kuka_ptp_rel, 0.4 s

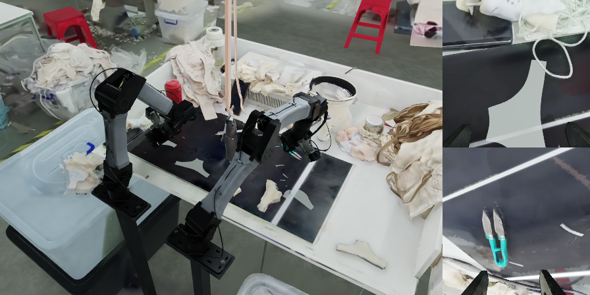R joints -9 147 138 -74 -15 101, 521 -208 56, 16 24 -96, -94 33 -7, 49. L joints -3 101 50 -31 -40 -82, 302 264 26, 13 63 -77, 99 -15 4, 90. Camera -423 -553 944, 60 43 -68, 58 -82 0

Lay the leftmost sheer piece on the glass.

R: GRIP(48.3)
L: PTP_REL {A1 0.02, A2 1.07, A3 -0.03, A4 0.15, A5 0.02, A6 0.31}
L: GRIP(90.3)
